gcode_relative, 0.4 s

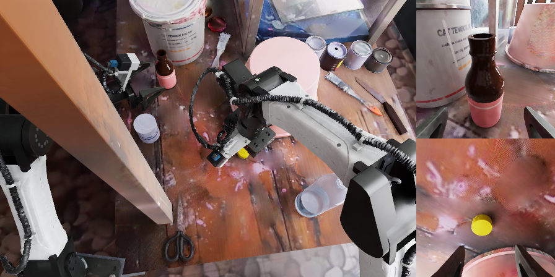R 334 -38 57, 2 3 -100, 64 76 4, 57. L 495 219 57, 60 -78 -14, -79 -61 -2, 87. Camera 51 18 718, 39 5 -92, 12 -99 0

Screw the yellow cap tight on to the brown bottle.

T1 G91 G1 X-2.7 Y-0.5 Z-17.3 A-0.2 B0.1 C-0.2 S56.4
T2 G91 G1 X9.9 Y-14.7 Z-9.5 A-1.5 B-0.7 C-0.4 S88.2
